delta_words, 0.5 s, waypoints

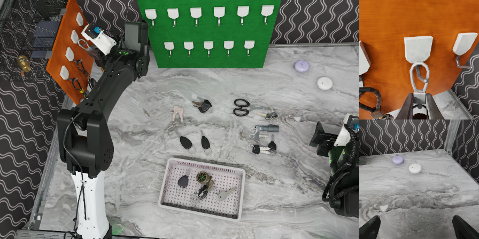R 366 781 343, 22 33 92, 97 4 -25, 90. L -339 633 573, -89 18 41, 41 -6 91, 15. Camera 868, -10 89 45, 99 11 0

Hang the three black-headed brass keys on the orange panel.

R right 0 L down 23 away 2 tipnear 3 tipleft 1 close 4
